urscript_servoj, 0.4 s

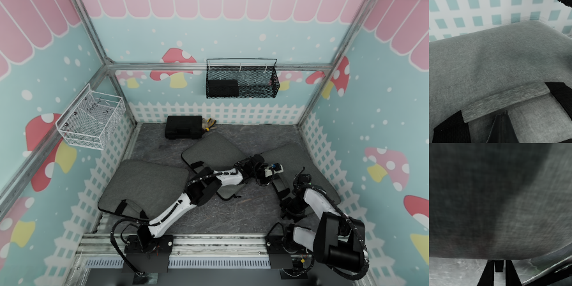R joints -14 67 27 -57 -8 47, 117 -310 19, -9 16 -98, -88 -47 0, 9. L joints -56 154 116 14 32 18, 312 -311 42, 0 -93 -36, -100 2 -7, 0. Camera -141 42 896, 63 -2 -78, 0 -100 2
servoj([-0.2423, 1.1779, 0.4782, -0.9994, -0.1419, 0.8223]) # right
rq_move(231) # right
servoj([-0.9834, 2.6846, 2.0163, 0.2405, 0.5510, 0.3076]) # left
rq_move(255) # left

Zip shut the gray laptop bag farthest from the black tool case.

servoj([-0.3068, 1.1589, 0.4600, -1.0323, -0.1176, 0.6109]) # right
rq_move(234) # right
servoj([-0.9841, 2.7083, 2.0041, 0.2008, 0.5433, 0.3128]) # left
